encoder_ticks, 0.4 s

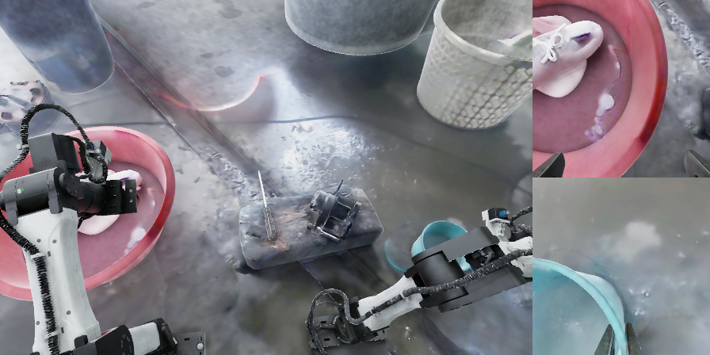R joints -81 108 76 -47 -32 -59, 149 -591 94, 55 -7 -83, -28 -95 -10, 8. L joints 13 77 98 -84 6 12, 275 273 316, 46 0 -89, -2 -100 0, 94. Camera -96 -39 907, 55 -4 -84, -11 -99 -3
1126,3271,2909,1510,1681,1373,8,2191,2925,3160,1093,2118,2187,94

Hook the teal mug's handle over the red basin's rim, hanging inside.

1134,3243,2961,1402,1681,1392,0,2191,2925,3160,1093,2118,2187,94
